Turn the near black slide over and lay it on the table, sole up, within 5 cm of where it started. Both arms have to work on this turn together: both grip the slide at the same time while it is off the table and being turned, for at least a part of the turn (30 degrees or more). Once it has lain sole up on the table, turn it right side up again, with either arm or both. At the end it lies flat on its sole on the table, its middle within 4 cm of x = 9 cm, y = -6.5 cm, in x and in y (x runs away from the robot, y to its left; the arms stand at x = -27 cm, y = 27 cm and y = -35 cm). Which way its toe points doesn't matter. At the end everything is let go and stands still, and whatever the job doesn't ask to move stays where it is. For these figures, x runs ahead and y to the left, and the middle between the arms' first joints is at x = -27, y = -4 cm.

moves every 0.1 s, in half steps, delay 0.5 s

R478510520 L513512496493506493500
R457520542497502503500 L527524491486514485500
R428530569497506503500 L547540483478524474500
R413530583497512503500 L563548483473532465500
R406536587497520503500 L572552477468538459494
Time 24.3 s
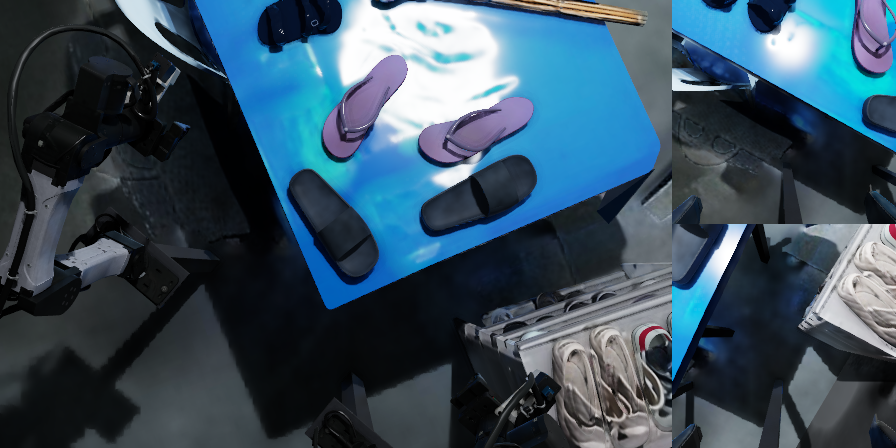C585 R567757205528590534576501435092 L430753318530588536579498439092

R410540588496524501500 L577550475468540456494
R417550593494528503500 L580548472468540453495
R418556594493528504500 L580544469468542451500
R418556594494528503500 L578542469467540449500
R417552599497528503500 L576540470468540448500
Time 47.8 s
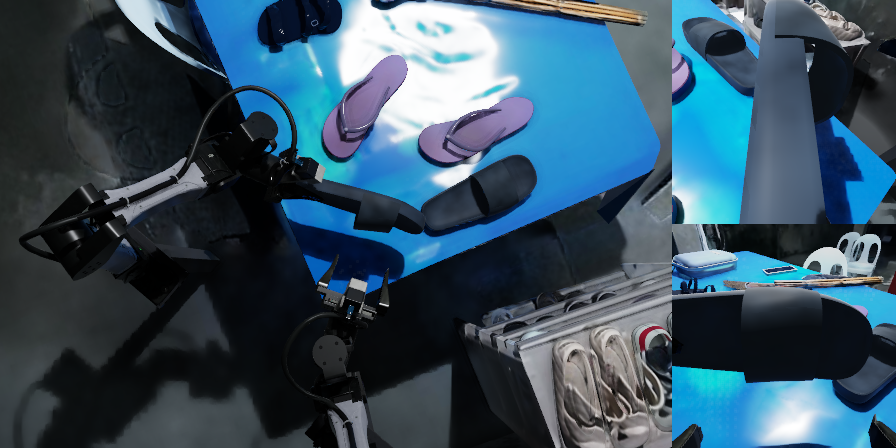C585 R513792258529519594595500470091 L494796290583544466472481406022

R509506527
R515512554501502501500
R525518592
R536512616506504503500
R533502600507502502500
R524500573
R514492544506500500494
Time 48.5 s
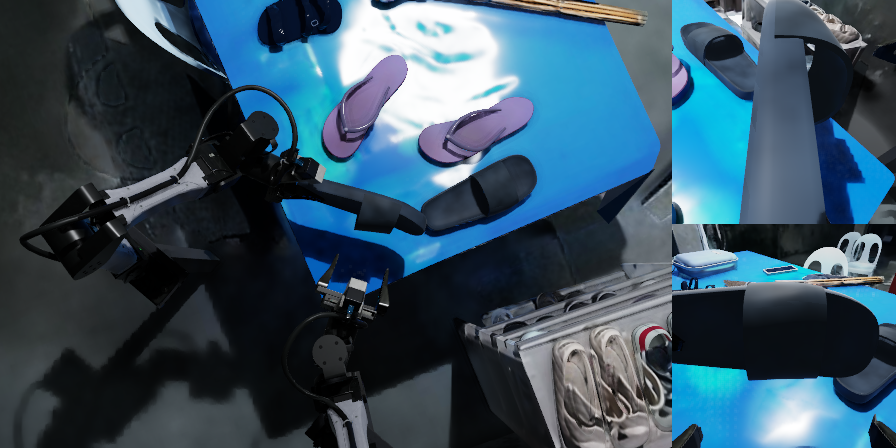C585 R513792258529519594595500470091 L495795290583543465471481406022

R512488530506502500494
R511488520506502500488
R512490519506502500488
R512492519504502499488
R511492517504502499488
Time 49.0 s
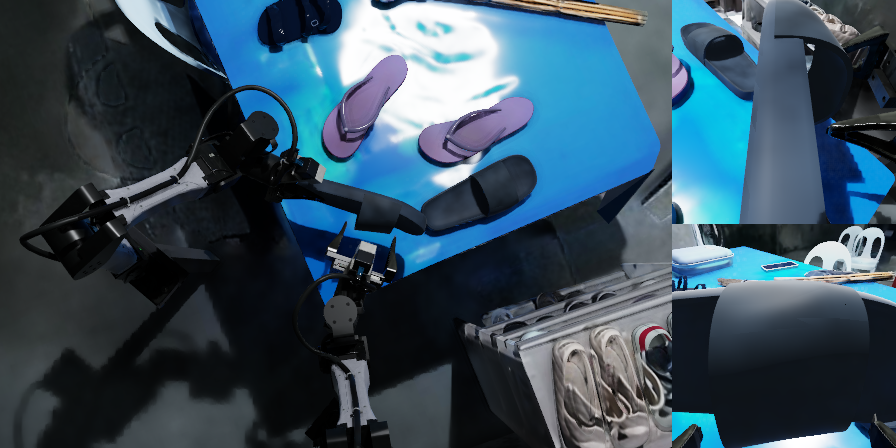C585 R517797274529520593595501470090 L495795290583543465471481406022

R505490514503502500488
R500488511503500500488
R500488511503500500488 L499500496
R500488508503500500488 L497502494
R500488506504500502494 L499502493
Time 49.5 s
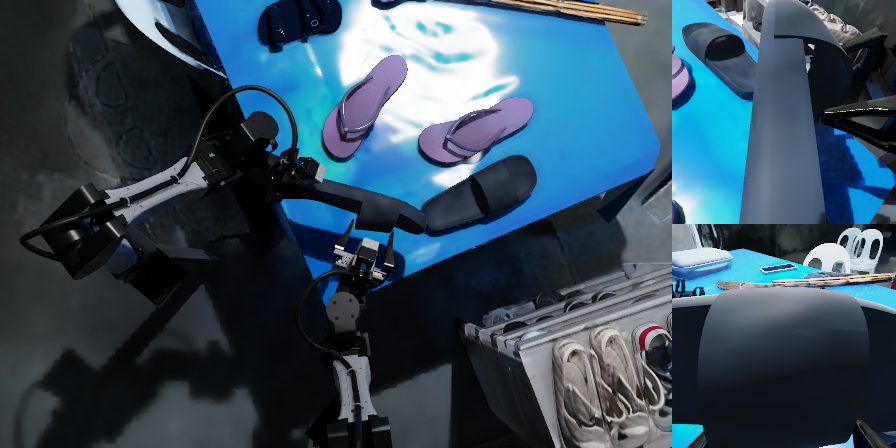C585 R518797276530520593595501469070 L495795290584543466471482406022

R500490506504500502494 L499502493
R500490506504500502494 L499502493
R500490506503500500504 L499502493
R500490503 L499502493
R500490503 L498502491
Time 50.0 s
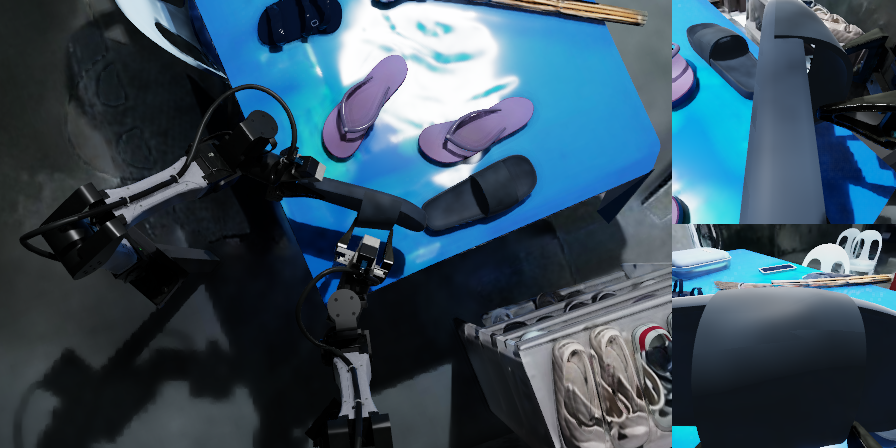C585 R518797277531520593595501469066 L495795291584543467472482406022

R500490503 L498502491
R500490503 L498502491
R500492503 L498502491
R500490503 L499502493
R500490503 L499502493499504501540
R500492503 L498502491499504501540
R499494501 L499502493499502501540
R500506494 L500504508503496503515
R502508493 L500506511503494503508
R502508493 L500506511503494503500
R502508493 L500504511504494502500
R502508493 L500504511504496502500
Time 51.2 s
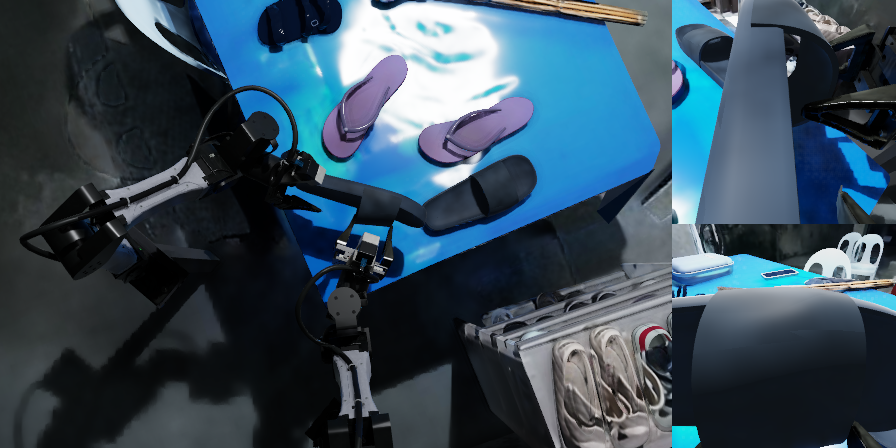C585 R518795278530518594595501469065 L495795289583542464469480407059

R502506493 L500504508
R502508493 L471488519
R502508493 L444474528
R505508493486502505500 L405442544
R506508492474502510500 L385410552508504488500
